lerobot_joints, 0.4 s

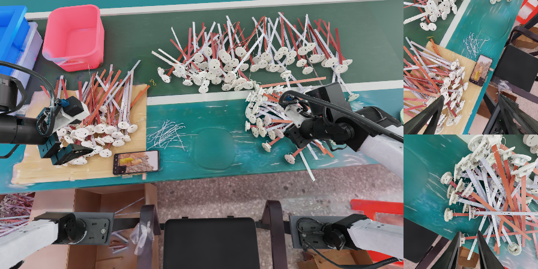R joints 23 83 62 -47 1 -16, 303 -273 115, 34 14 -93, 60 -79 10, 26. L joints -1 71 73 -76 27 55, 239 321 218, 25 -46 -85, -86 -50 1, 91. Camera 49 3 708, 37 1 -93, 2 -100 0
{"right_j1.pos": 22.5, "right_j2.pos": 83.4, "right_j3.pos": 61.7, "right_j4.pos": -47.0, "right_j5.pos": 0.5, "right_j6.pos": -15.5, "right_grip.pos": 29, "left_j1.pos": -1.1, "left_j2.pos": 70.7, "left_j3.pos": 73.4, "left_j4.pos": -76.2, "left_j5.pos": 27.1, "left_j6.pos": 54.9, "left_grip.pos": 99}

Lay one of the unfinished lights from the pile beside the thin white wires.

{"right_j1.pos": 23.9, "right_j2.pos": 87.3, "right_j3.pos": 58.0, "right_j4.pos": -40.8, "right_j5.pos": 1.9, "right_j6.pos": -14.3, "right_grip.pos": 29, "left_j1.pos": -1.1, "left_j2.pos": 70.7, "left_j3.pos": 73.4, "left_j4.pos": -76.2, "left_j5.pos": 27.1, "left_j6.pos": 54.9, "left_grip.pos": 100}
